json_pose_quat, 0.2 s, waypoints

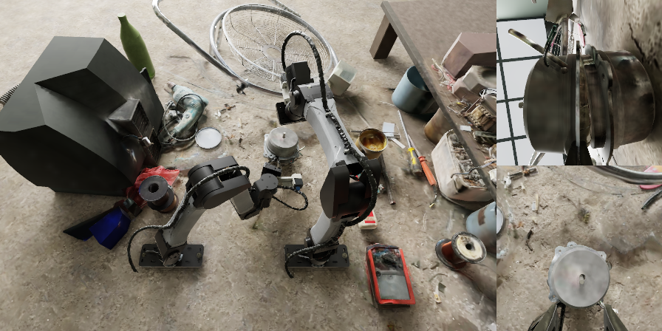R 390 -142 236, 48 11 -87, 22 -97 1, 39. L 329 -115 74, 94 -31 -13, -10 11 -99, 3. Camera -196 -26 920, 51 1 -86, 1 -100 -1
{"right": {"position": [0.390, -0.142, 0.236], "rotation": [0.026, -0.961, -0.110, -0.253], "gripper": 0.039}, "left": {"position": [0.329, -0.115, 0.074], "rotation": [0.407, -0.418, 0.625, -0.520], "gripper": 0.003}}

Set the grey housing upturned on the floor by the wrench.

{"right": {"position": [0.366, -0.148, 0.277], "rotation": [0.027, -0.963, -0.110, -0.245], "gripper": 0.040}, "left": {"position": [0.329, -0.118, 0.146], "rotation": [0.411, -0.420, 0.590, -0.554], "gripper": 0.000}}
